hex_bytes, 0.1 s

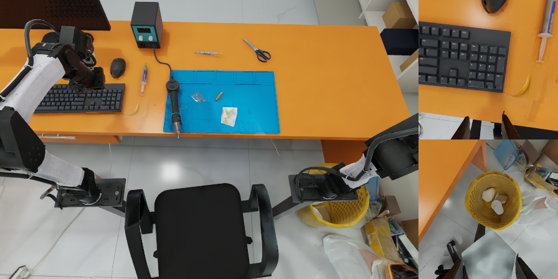R 651 760 303, 19 98 12, 58 -1 -82, 50. L -375 688 509, -4 94 33, 99 0 14, 29. Camera 841, 1 91 42, 100 -1 0

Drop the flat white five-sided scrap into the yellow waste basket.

7FD8047FC800800800E95800800800800800800AC1
